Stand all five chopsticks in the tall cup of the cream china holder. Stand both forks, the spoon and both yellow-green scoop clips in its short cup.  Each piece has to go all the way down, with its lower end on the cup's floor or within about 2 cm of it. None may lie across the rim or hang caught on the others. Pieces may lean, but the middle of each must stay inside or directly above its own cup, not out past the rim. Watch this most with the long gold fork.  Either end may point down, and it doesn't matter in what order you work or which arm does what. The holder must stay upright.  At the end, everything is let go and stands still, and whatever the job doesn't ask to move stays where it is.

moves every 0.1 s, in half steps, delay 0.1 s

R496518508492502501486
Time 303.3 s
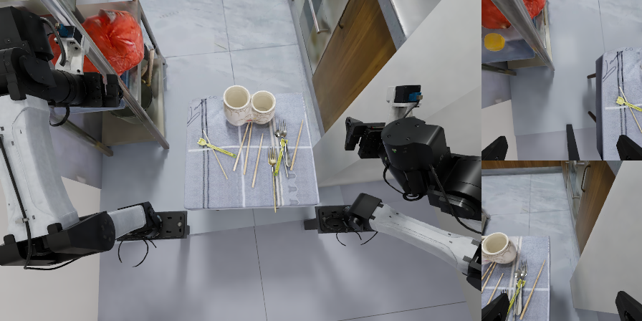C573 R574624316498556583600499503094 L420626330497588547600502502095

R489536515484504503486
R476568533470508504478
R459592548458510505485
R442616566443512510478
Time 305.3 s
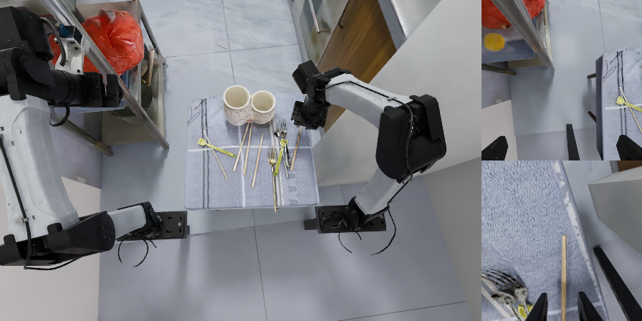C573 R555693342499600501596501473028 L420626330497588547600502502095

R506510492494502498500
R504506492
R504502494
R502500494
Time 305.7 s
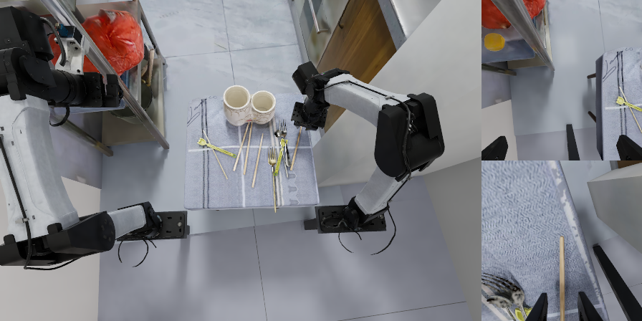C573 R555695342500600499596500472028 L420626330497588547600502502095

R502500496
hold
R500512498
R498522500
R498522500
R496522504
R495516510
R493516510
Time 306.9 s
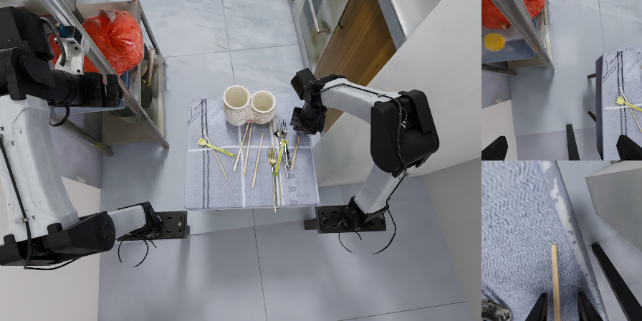C573 R556701340501600496596498472028 L420626330497588547600502502095

R495512510
R495512510
R495512510
R495512510
R495512510
R495512510
R495512510
R495512510
R495514510504498502472
R495516510504498502472
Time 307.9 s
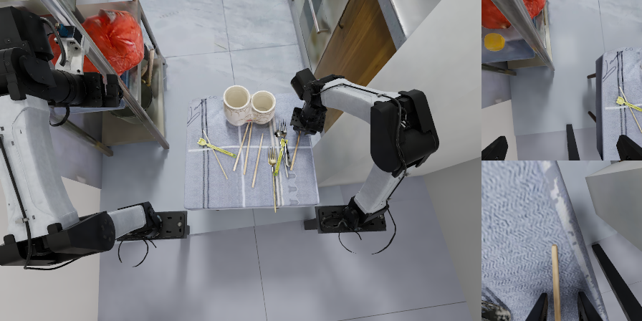C573 R555701341500600497596500472011 L420626330497588547600502502095

R500514506502498498489
R504512500
R504510500
R504506500
R504494498
R506480494
R508450493502496496496
R506420492508492499496
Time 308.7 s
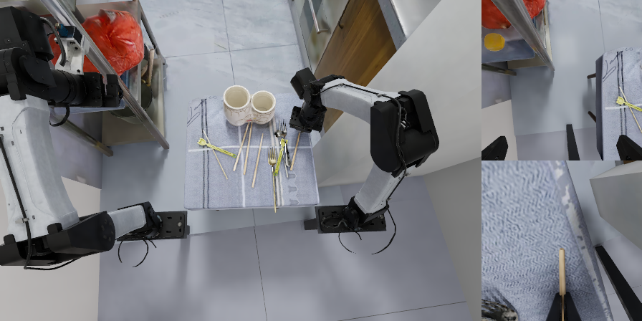C573 R555701341499600497596500472004 L420626330497588547600502502095

R494378498524482501496
R477344513542470505496
R452322523558458508496
R430318526564450506496
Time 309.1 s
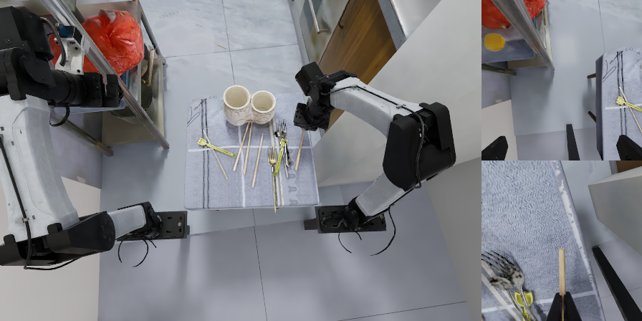C573 R553684340497599510598505480004 L420626330497588547600502502095

R414322527568448506496
R406328530570450504496
R398332534574454507496
R389330541580458509496
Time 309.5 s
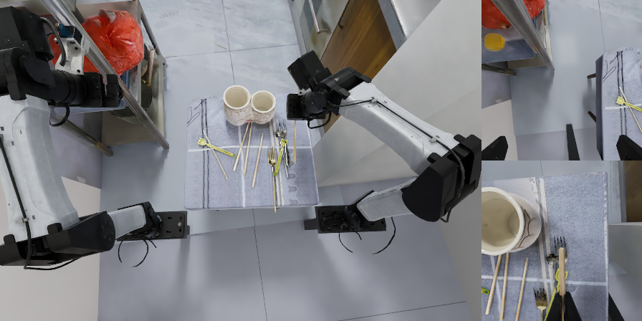C573 R539662342488592536599510509004 L420626330497588547600502502095

R381328549583460513496
R374320556587462517496
R366320562591466522496
R360320565595468524496
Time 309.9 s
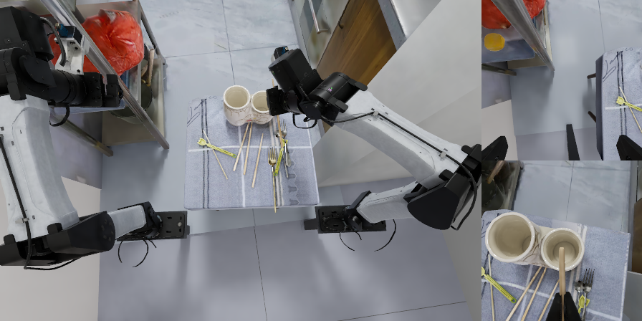C573 R521645346474576560594507533004 L420626330497588547600502502095

R366340568591474526496
R375358568586478527496
R400380564574484527496
R419396553566488528496
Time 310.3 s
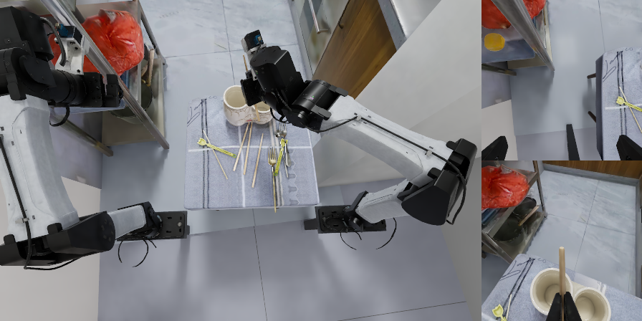C573 R502633355459549577588500547004 L420626330497588547600502502095

R443416539553492523496
R456430527543494521496
R471434514533494518496
R480436507527496516496
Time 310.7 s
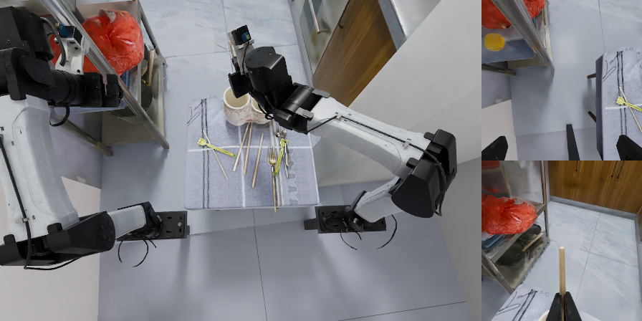C573 R496630361454534582587497550004 L420626330497588547600502502095

R486440501521498513496
R488446499517498511496
R490452499513498511496
R492454498513498509496
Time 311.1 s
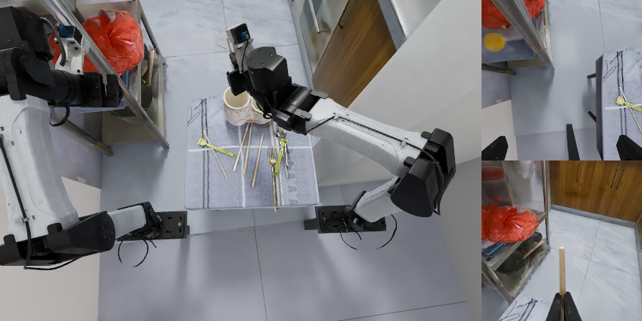C573 R495628361453530583586497550004 L420626330497588547600502502095

R492458498511500509496
R494464498510500507496
R498472498506500506496
R500478500
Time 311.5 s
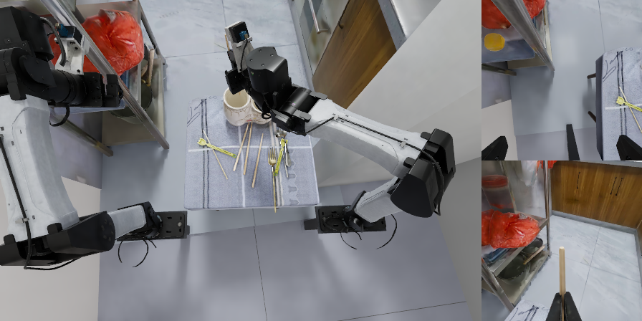C573 R494625361452526584586496551004 L420626330497588547600502502095

R502482500
R504484500
R502484500
R502486500
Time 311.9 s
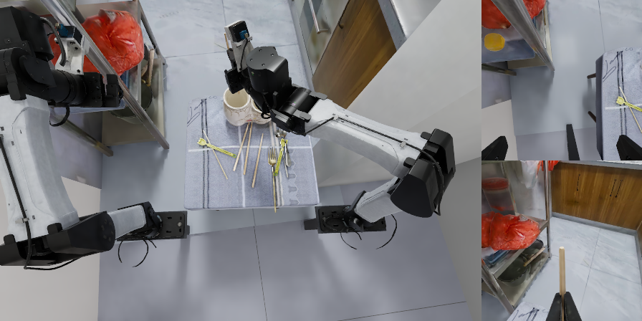C573 R494624361452525584586497551004 L420626330497588547600502502095

R504490498
R504496498
R504498498
hold
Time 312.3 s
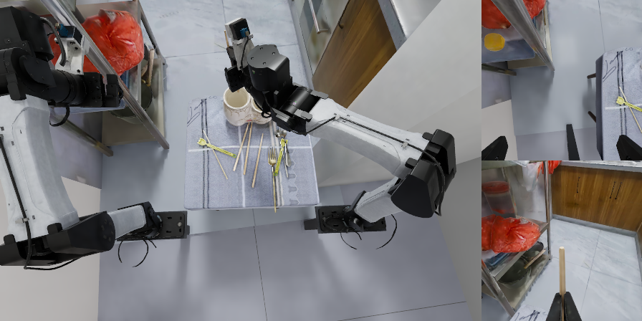C573 R494622361451524584586497551004 L420626330497588547600502502095

R502504500
R502506500
R502506500
R500506500
R500506500
R500506500
R500506500
R502524498
R502544498
R504572496
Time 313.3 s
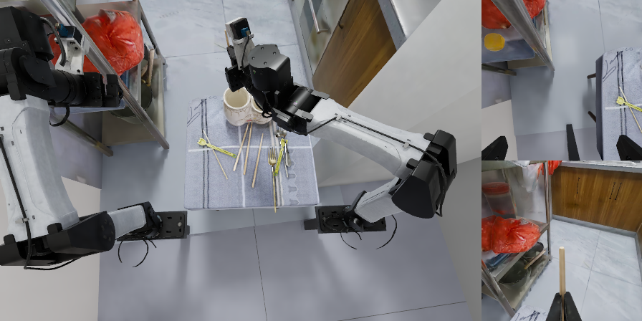C573 R495624361451524584586497551004 L420626330497588547600502502095

R502588498
R500590498
R498584500504500504496
R494588502506500504496
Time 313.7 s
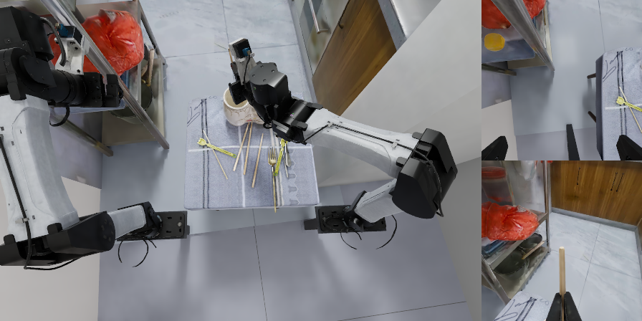C573 R497637359452526584586496551004 L420626330497588547600502502095

R494596504
R494604504
R494604502
R496584502
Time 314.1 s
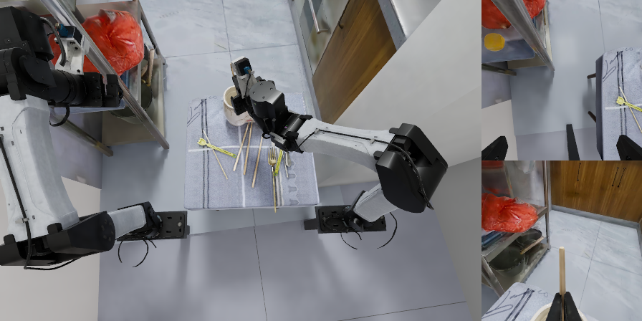C573 R497652359452526584586496551004 L420626330497588547600502502095

R496570502
R496548502
R496538500
R498534500
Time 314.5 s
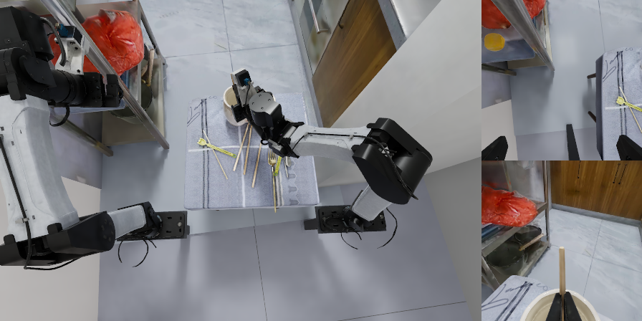C573 R496659359451524584586497551004 L420626330497588547600502502095

R500532498
R500532498498500498515
R500530498498500496515
R505526490498500496513
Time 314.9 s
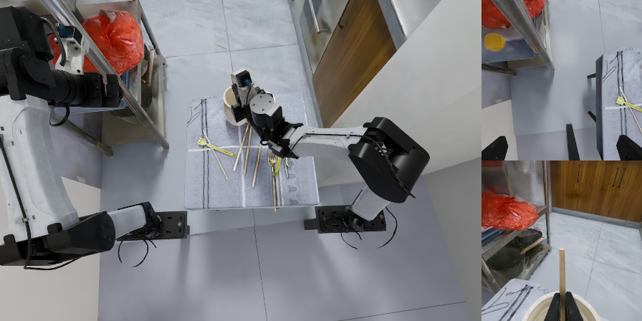C573 R496658359451522584586498551017 L420626330497588547600502502095

R509518483
R512512475499492488500
R512498467499482482500
R511488459502468472500
